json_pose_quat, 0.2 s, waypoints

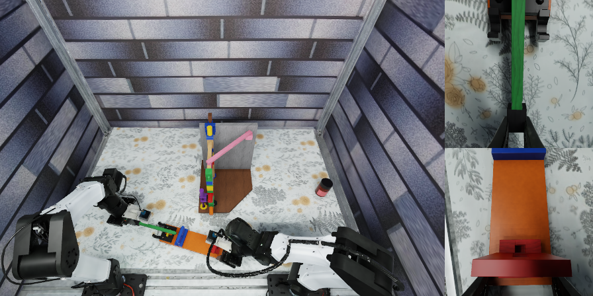R 115 -51 14, 17 58 -80, 96 -27 1, 66. L 208 284 44, -7 -24 -97, -97 26 0, 17. Camera -122 -53 875, 64 0 -77, 0 -100 0
{"right": {"position": [0.115, -0.051, 0.014], "rotation": [0.189, -0.754, -0.575, -0.255], "gripper": 0.066}, "left": {"position": [0.208, 0.284, 0.044], "rotation": [0.100, 0.603, -0.788, 0.077], "gripper": 0.017}}

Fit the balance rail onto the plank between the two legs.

{"right": {"position": [0.107, -0.071, -0.006], "rotation": [0.168, -0.767, -0.581, -0.213], "gripper": 0.025}, "left": {"position": [0.206, 0.278, 0.042], "rotation": [0.101, 0.608, -0.784, 0.079], "gripper": 0.000}}
